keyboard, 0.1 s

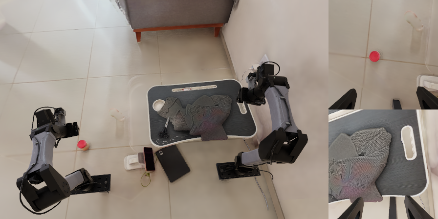R 382 803 469, -9 96 26, 99 13 -11, 59. L -508 891 350, -10 91 41, 97 1 22, 84. Camera 995, -2 88 47, 100 2 0

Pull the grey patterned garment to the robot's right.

R> f9 w2 k1 e1 j1 x8 L> a3 f14 s1 q1 x3
